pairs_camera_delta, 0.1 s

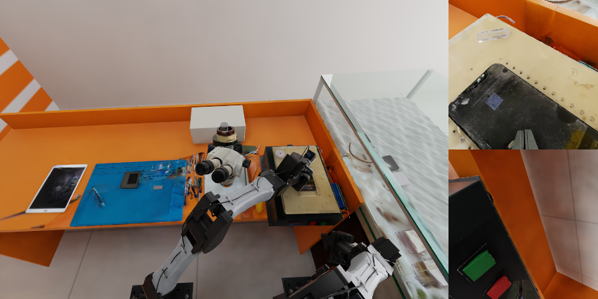R 372 321 759, -17 -8 98, -28 96 3, 4. L 309 95 822, 65 -5 76, 62 61 -50, 3. Camera 841, -2 -63 -78

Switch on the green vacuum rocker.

R: position x=+0 y=+0 z=+0 rotation rx=+0.0 ry=+0.0 rz=+0.1 grip=-1 | L: position x=-1 y=+23 z=+19 rotation rx=-2.6 ry=-1.2 rz=+2.2 grip=-1
